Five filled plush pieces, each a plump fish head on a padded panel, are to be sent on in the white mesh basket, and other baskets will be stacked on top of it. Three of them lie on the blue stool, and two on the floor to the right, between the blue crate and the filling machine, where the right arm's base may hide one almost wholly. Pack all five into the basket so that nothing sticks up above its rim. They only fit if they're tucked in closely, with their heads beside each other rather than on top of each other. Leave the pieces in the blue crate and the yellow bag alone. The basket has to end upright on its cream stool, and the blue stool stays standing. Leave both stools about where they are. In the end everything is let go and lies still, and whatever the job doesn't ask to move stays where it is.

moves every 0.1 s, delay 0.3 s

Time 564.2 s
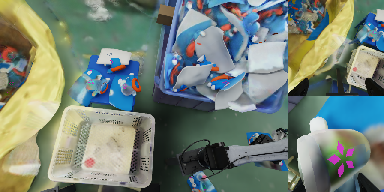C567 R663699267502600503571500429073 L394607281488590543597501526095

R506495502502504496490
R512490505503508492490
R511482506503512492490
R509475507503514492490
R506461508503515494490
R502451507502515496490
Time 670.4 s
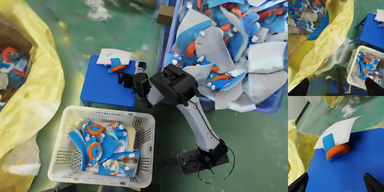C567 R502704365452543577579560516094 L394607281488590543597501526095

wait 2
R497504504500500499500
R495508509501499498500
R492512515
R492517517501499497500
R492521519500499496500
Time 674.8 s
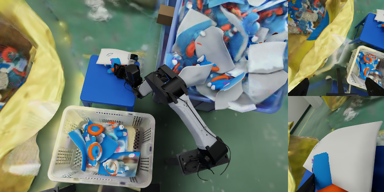C567 R492713383452540578579559518065 L394607281488590543597501526095

R497485498501501500490
R495471496501502500490
R494462494501503501490
R490454494501503502490
R485445493502503503490
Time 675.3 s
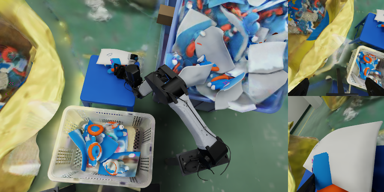C567 R492713383453540578579559517065 L394607281488590543597501526095

R484441490502503504490
R484439484502503503490
R483438480502502503490
R482440477502501503490
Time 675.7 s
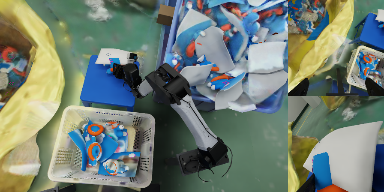C567 R491706379455542579580557516065 L394607281488590543597501526095

R482442476502501503490
R485455481501500502490
R487466486
R493478493
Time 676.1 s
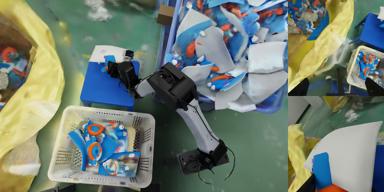C567 R485691372454541579580557517065 L394607281488590543597501526095

R499486497
R500486500
R499484501501501503490
R499483501502501503490
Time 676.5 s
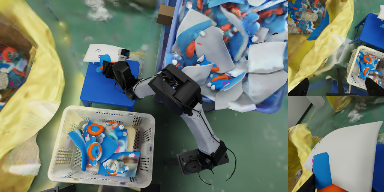C567 R481684367453541578580557518065 L394607281488590543597501526095

R499482501502501504490
R498482501502501503490
R498484502502501503490
R498490501
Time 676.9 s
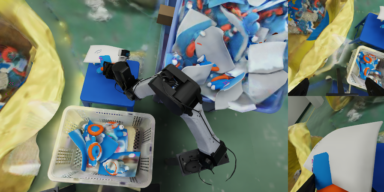C567 R482685367454542578581557517065 L394607281488590543597501526095

R499498500
R499502499
R499502499
R499502499
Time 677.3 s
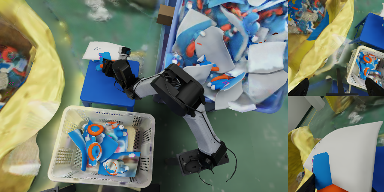C567 R482680368454539579579559517065 L394607281488590543597501526095

R499502500
R500502500
R500502500
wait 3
R502504493497498493490
R504506486493496487490
R505502478491495482490
R505493473490494481490
R503480471491493481490
R502475471491492480490
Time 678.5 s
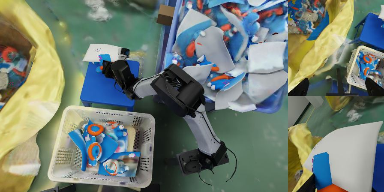C567 R482682366455544577582555516065 L394607281488590543597501526095

R506477465490491477490
R509477461489490474490
R513476454489489473490
R516475450489488472490
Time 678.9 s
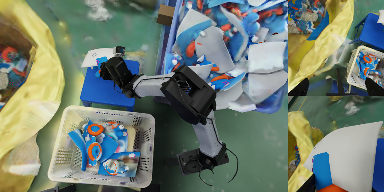C567 R480674358457556570588544518064 L394607281488590543597501526095

R519474447490487472490
R522474445490487471490
R525474444491486471490
R529474443491485471490
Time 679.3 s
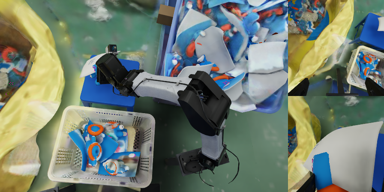C567 R480664345462570561593528526064 L394607281488590543597501526095

R531477446492485473490
R532479451493486475490
R530483459494488478490
R530484460495488479490
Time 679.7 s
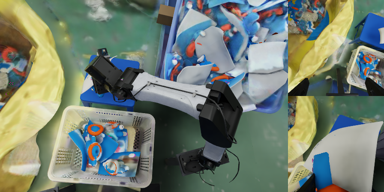C567 R481654329470581550592510538064 L394607281488590543597501526095

R530483459495488480490
R528483462496489482490
R527481461496487482490
R528482460496487481490
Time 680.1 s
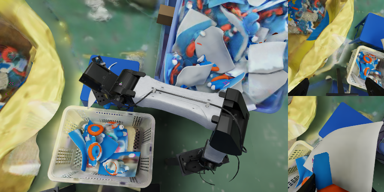C567 R486649316478588543587497550064 L394607281488590543597501526095

R527486466497488483490
R528498466495488479490
R528509466494487476490
R530515462494486473490
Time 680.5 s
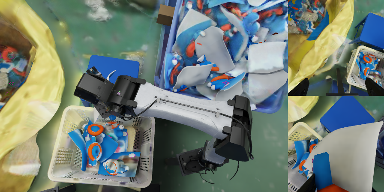C567 R489644304484591537579489560064 L394607281488590543597501526095

R531522458493484470490
R529520470494489474490
R529520473494489474490
R529518472494489475490
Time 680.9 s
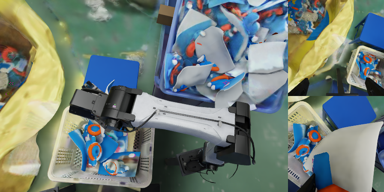C567 R492644293493594533568480571064 L394607281488590543597501526095

R525514478494491479490
R526516476494491478490
R526516479495492478490
R525514483496493479490
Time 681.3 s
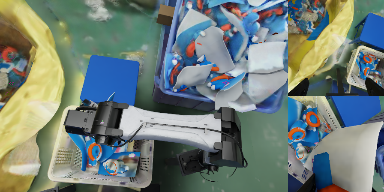C567 R496650284506595530556472578064 L394607281488590543597501526095

R524514484496494480490
R523513487497495481490
R523512489497496482490
R522509491497497483490
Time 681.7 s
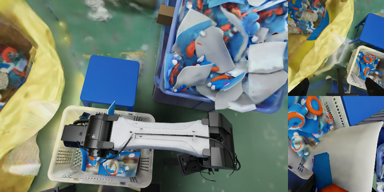C567 R498654278515595528546468583064 L394607281488590543597501526095

R521508493497497484490
R521508494497498484490
R521508494498498484490
R520509494498499484490
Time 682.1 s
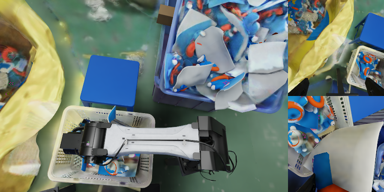C567 R499658275520594528541466584064 L394607281488590543597501526095

R521509494498499484490
R520506496498500486490
R520502497498501488490
R520500498498501489490
